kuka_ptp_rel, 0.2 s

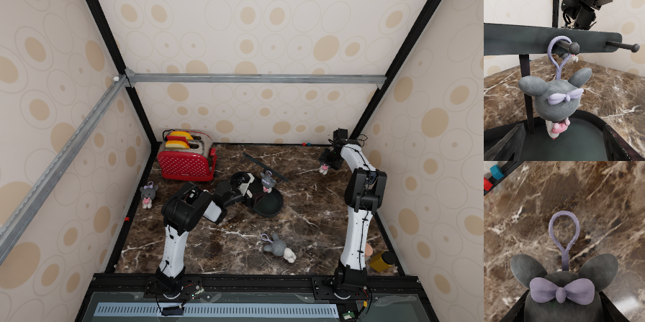R joints -8 137 121 -50 0 25, 557 -386 66, 39 -5 -92, -52 -84 -17, 59. L joints -30 119 44 69 32 -3, 371 -17 111, 46 -89 -8, -88 -46 10, 80. Camera -139 71 893, 65 -1 -76, 0 -100 2

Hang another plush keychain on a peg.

R: PTP_REL {A1 -0.24, A2 -5.56, A3 -7.35, A4 1.27, A5 0.15, A6 -0.68}
R: GRIP(48.1)
L: PTP_REL {A1 3.06, A2 -5.07, A3 -4.43, A4 -3.24, A5 0.25, A6 1.11}
L: GRIP(88.1)
